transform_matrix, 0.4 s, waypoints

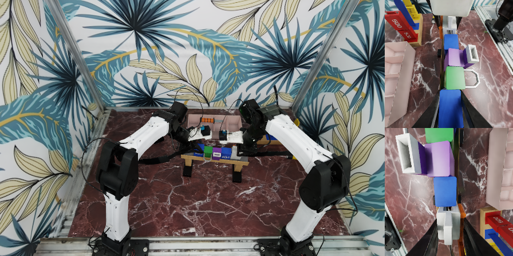R 333 -152 171, 8 20 -98, 99 -13 5, 37. L 350 7 159, -10 -72 -69, -99 13 0, 30. Camera -116 55 865, 63 -1 -77, -1 -100 1
right matrix: 0.115 0.990 0.079 0.333 0.970 -0.129 0.204 -0.152 0.212 0.053 -0.976 0.171; gripper: 0.037
left matrix: -0.088 -0.991 -0.097 0.350 -0.684 0.131 -0.718 0.007 0.724 0.003 -0.690 0.159; gripper: 0.030

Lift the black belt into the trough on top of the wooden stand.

right matrix: 0.118 0.992 0.038 0.329 0.976 -0.123 0.179 -0.156 0.183 0.016 -0.983 0.155; gripper: 0.000
left matrix: -0.084 -0.991 -0.106 0.348 -0.678 0.134 -0.723 0.002 0.730 0.011 -0.683 0.150; gripper: 0.000
